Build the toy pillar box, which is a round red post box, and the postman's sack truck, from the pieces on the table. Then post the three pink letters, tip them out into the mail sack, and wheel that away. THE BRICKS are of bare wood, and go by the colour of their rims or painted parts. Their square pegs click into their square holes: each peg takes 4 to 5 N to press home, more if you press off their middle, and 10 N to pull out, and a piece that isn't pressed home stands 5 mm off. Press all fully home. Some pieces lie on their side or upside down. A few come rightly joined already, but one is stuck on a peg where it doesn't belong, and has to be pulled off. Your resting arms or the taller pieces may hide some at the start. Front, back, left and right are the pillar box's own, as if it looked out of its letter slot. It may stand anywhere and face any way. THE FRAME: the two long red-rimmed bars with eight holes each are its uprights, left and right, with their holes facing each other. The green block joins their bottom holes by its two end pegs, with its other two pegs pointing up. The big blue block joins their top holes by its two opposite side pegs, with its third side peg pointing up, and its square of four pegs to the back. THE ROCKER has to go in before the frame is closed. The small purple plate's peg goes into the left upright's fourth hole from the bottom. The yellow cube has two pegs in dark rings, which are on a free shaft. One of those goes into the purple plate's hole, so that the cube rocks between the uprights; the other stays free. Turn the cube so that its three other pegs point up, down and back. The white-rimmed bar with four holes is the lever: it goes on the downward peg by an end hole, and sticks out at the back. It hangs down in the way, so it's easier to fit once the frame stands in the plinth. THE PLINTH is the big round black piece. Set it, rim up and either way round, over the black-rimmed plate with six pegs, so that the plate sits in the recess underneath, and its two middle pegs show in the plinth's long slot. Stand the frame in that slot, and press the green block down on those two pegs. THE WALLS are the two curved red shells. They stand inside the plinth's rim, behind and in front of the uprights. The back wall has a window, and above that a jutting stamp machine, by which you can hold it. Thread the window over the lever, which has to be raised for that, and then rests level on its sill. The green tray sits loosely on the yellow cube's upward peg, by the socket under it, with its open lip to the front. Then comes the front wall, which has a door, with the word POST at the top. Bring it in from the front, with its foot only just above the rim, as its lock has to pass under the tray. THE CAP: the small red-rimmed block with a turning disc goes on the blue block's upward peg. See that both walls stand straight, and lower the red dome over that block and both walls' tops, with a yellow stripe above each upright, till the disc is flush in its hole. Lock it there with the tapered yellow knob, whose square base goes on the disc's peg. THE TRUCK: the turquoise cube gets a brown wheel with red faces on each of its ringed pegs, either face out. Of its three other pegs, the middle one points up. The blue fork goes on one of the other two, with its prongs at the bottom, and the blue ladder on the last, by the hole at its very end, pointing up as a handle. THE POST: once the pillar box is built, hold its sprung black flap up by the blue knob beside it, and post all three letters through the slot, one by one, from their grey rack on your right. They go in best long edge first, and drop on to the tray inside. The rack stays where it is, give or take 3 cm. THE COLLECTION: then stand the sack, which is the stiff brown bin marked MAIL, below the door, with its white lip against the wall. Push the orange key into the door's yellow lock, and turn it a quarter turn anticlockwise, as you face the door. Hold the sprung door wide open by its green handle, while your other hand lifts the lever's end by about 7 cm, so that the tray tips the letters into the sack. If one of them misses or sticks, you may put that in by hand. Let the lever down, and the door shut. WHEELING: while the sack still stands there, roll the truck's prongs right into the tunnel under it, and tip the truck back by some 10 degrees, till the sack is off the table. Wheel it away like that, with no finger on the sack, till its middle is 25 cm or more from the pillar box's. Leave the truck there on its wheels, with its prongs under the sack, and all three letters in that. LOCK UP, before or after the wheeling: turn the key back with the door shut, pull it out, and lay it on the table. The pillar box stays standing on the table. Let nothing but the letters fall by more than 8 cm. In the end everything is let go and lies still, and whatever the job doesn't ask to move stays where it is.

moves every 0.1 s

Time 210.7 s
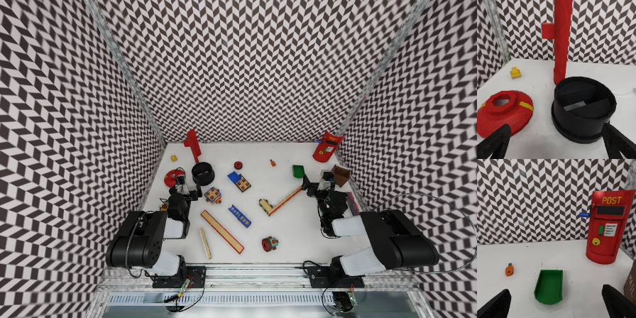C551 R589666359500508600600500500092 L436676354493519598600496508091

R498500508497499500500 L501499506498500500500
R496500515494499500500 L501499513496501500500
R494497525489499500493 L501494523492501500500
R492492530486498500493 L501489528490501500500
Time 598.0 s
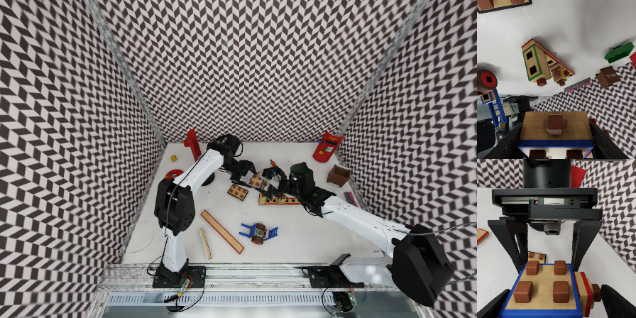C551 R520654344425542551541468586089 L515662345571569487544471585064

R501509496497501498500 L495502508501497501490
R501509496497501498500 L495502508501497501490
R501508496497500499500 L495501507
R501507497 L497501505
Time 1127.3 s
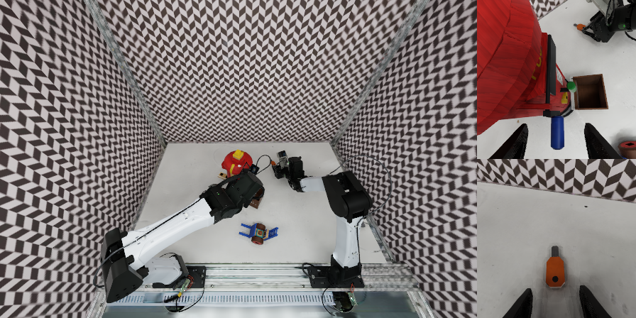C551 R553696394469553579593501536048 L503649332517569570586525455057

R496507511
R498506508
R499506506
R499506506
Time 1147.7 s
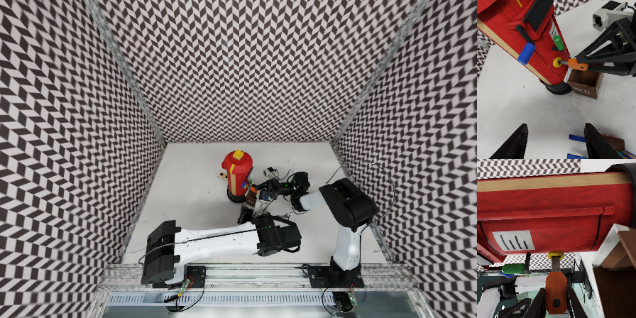C551 R516667338400499496499600500021 L509654311484558580594535494057

R497500501
R497500501499501500490
R498501501
R498501501
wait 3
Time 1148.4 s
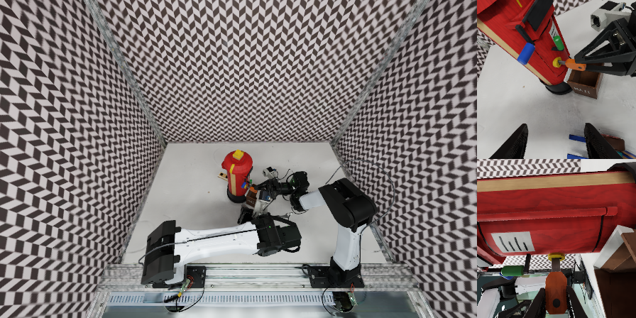C551 R515667338400499496499600499021 L509654311484558580594535494057

hold
R499501501
R499501502
R499501502
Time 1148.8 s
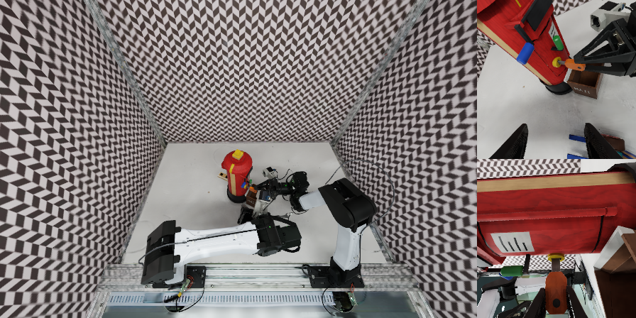C551 R515667339400499496499600499021 L509654311484558580594535494057

R499502502
R499502502
R500502501
R500502501
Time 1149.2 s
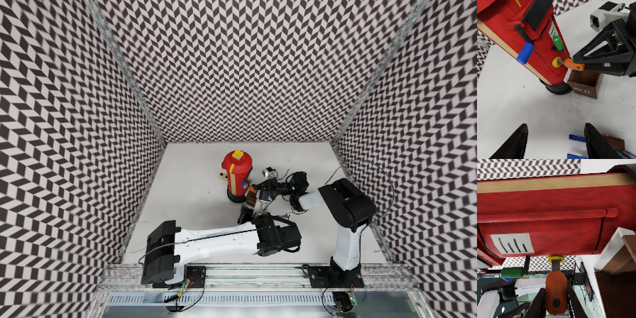C551 R514667339400499497499600499021 L509654311484558580594535494057

R500502501
R500502501
hold
hold
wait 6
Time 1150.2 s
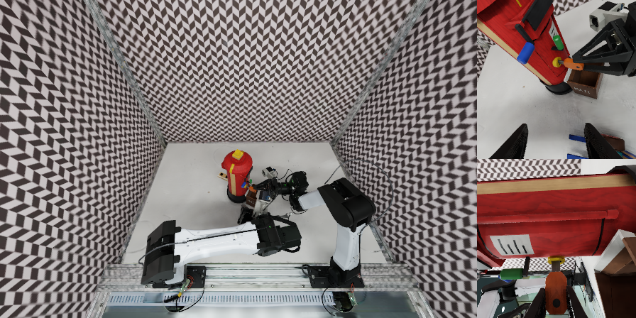C551 R514667339400499497499600499021 L509654311484558580594535494057

hold
hold
R499501501
R498500501
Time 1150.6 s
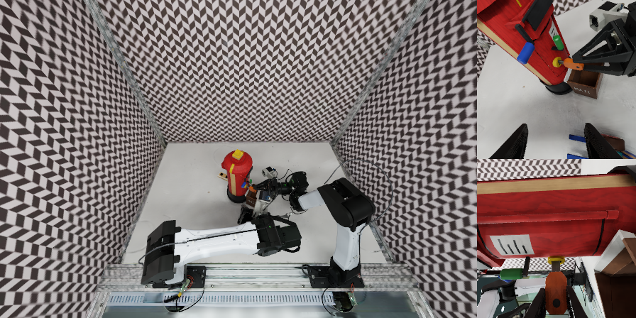C551 R514667339400498496498600500021 L509654311484558580594535494057

R496500502
R495500503
R493500504499500499490
R493500504
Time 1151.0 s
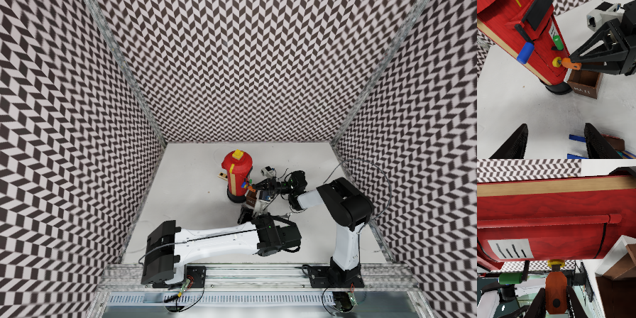C551 R513667340400499496499600499021 L509654311484558580594535494057

R494500504499500498490
R495500504
R496500503
R498500502
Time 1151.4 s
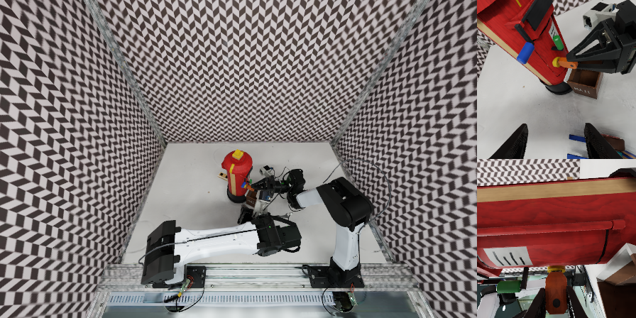C551 R512667341400499495500600498021 L509654311484558580594535494057

R499501501
hold
hold
R499500500502501498490
R500500500505500497490
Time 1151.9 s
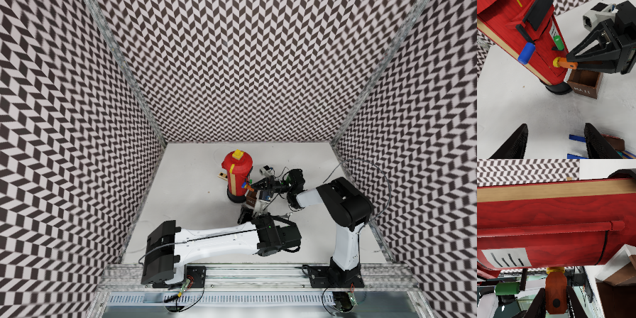C551 R511667341400500495500600500021 L509654311484558580594535494057

R500499500509500495490
R500498500511500493490
R500498500515501491490
R500498500518501489490
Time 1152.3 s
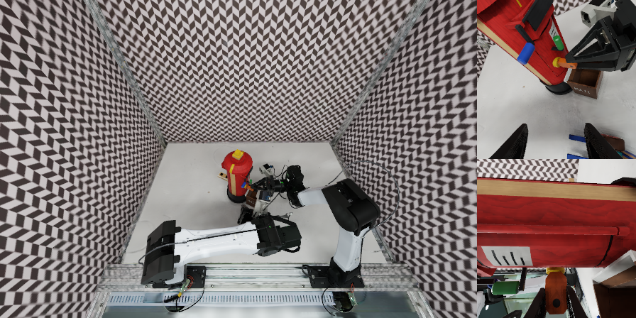C551 R511667341400506494506599511021 L509654311484558580594535494057

R500498500520501488490
R501498499522501488490
R501498499523501488490
R500498499524501488490
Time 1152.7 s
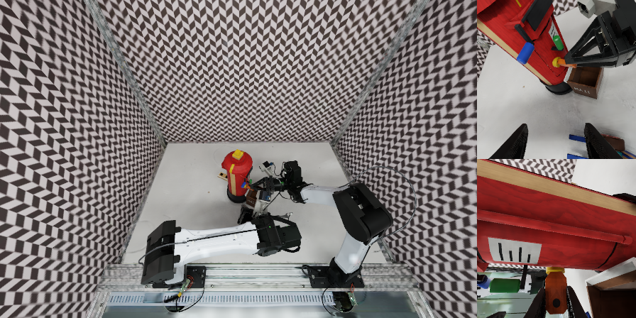C551 R511667341402518497516594530021 L509654311484558580594535494057

R500498499524501487490
R501498499524501487490
R501498499524501487490
R501498499523501487490
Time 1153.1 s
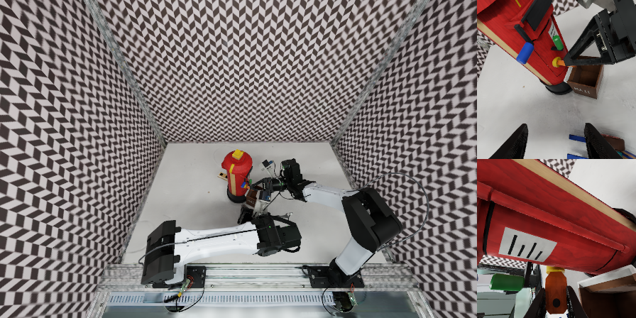C551 R511667341404529502526583549021 L509654311484558580594535494057

R500498499523501487490
R500498499523501487490
R500498499523501487490
R500498499523501487490
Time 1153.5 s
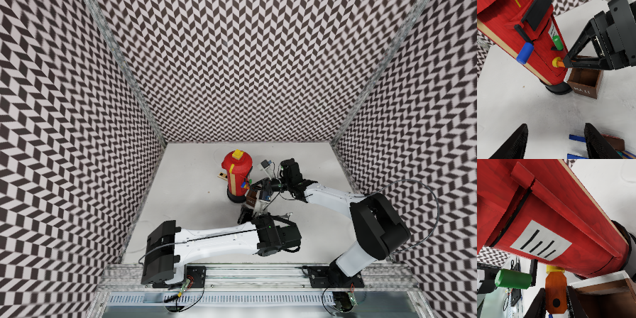C551 R511666340408538510535567565021 L509654311484558580594535494057

R500498499523501487490
R500498499523501487490
R501498499524501487490
R501499499524501487490
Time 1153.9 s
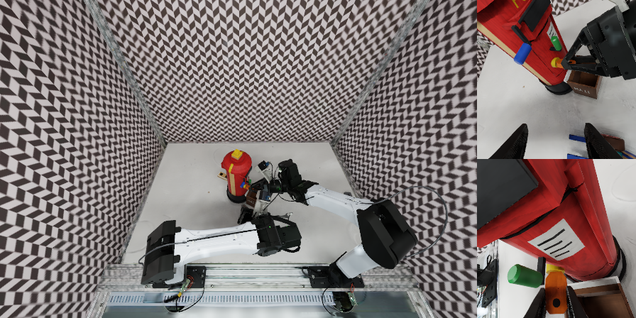C551 R510666340413546519542547578021 L509654311484558580594535494057

R502499499524501487490
R503499499523501487490
R503500499523501487490
R503500499523501488490
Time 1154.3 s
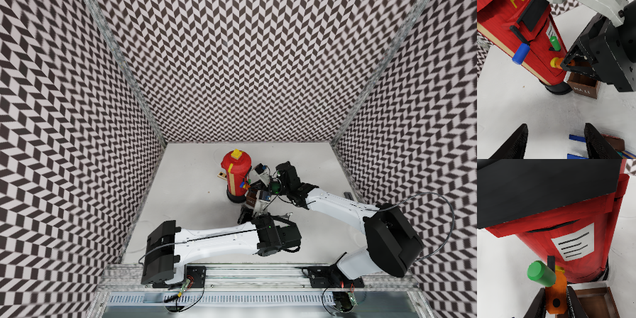C551 R510666340418550528546527585021 L509654311484558580594535494057

R503500499521501489490
R503499500519500490490
R503499500516500492490
R503499500514501494490
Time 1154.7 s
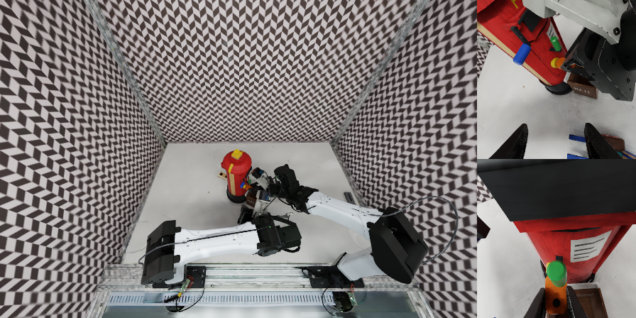C551 R510666340424553537547505588021 L509654311484558580594535494057

R503500500511501495490
R503500500509501496490
R503500500507501497490
R503500499505501498490
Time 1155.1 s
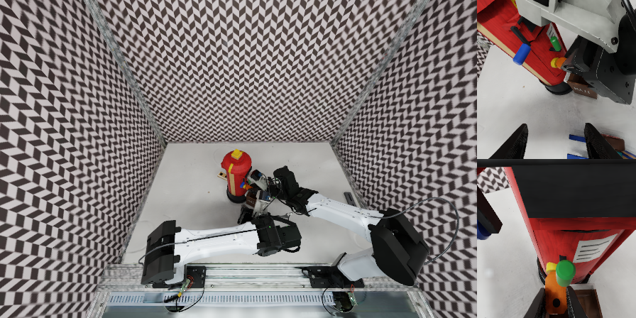C551 R510666340425553541547497588021 L509654311484558580594535494057

R503499500503501499490
R503500500
R503500499
R503500499
R503500500
R503500499
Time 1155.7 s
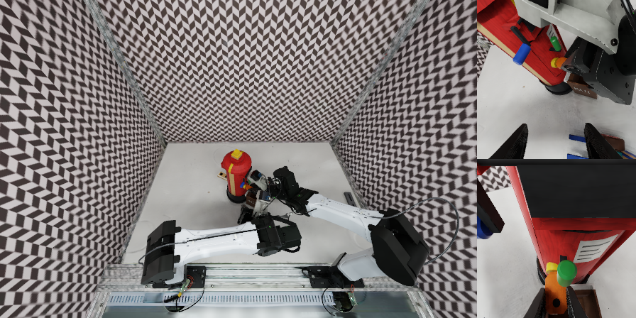C551 R510666340426553541546496589021 L509654311484558580594535494057

R503500499502501500540
R503500499502501500540
R502500499502501500537
R502502497500500500508
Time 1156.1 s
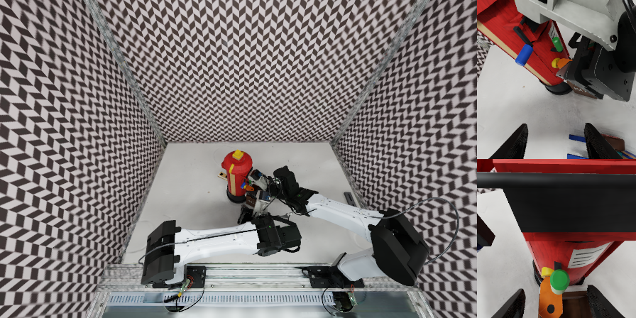C551 R510665341426552544548494588064 L509654311484558580594535494057

R502502495
R502503495
R502503495
R502503495
R502503495
R502503494
R502503495
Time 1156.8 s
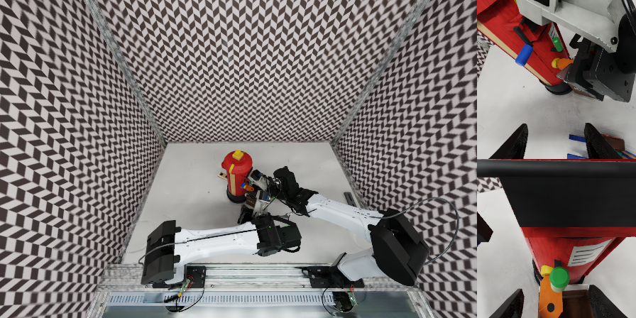C551 R510666341427552544548494588066 L509654311484558580594535494057

R501501496
R500498497
R500498497
R500498497
R500498497
R500498497
R500498497
R500498497
R500498497
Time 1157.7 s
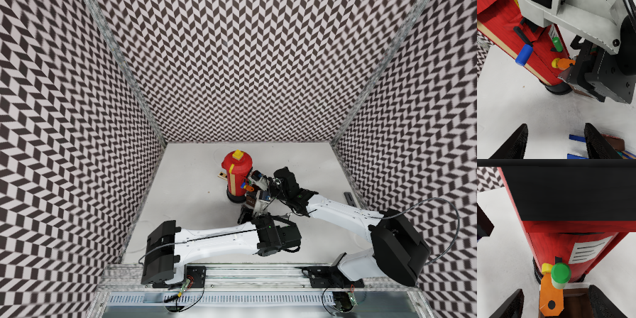C551 R511666340427552544548494588066 L509654311484558580594535494057

R500499497
R500500498
R499501498
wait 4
R503499499 L497503501498499499500
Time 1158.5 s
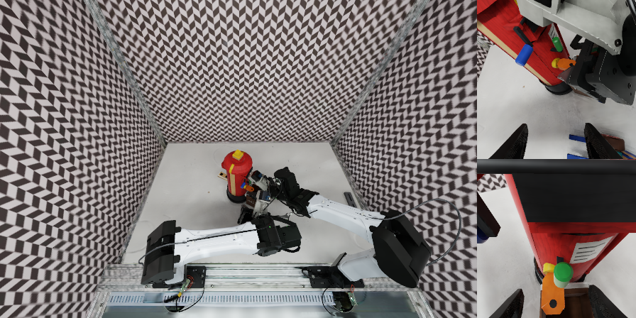C551 R511666340426552543548494588066 L509654311484558580594535494057

R507497499500501500500 L494505502497497498500
R510495498 L490509501494496496500
R513494497 L487512500492495494500
R514494495499500499500 L480516499489493491500
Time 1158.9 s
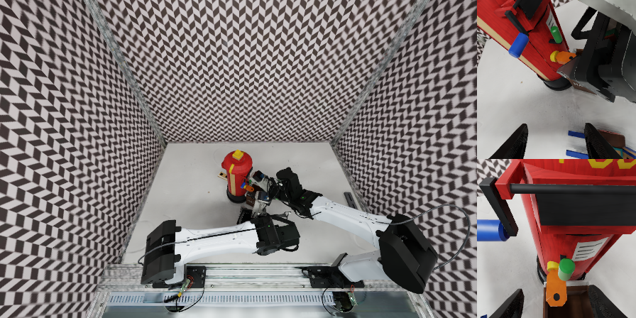C551 R512663338426550544547494588066 L507658311483562577594533494057

R516495494 L477516498486491487500
R519495492497499499500 L474520494482489482500
R521495491497499498500 L474526491478487479500
R524499496497500500500 L476530485476487476500
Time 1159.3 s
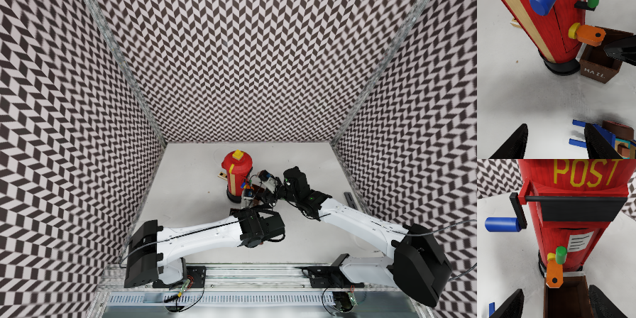C551 R517659336425550543547494588066 L498664310485576563598519500057

R525503502496502502500 L480531482475487474500
R526514515496504505489 L486529477475488472500
R524520524497505508489 L491527476475488471500
R527523533500506512477 L497524474475489470500
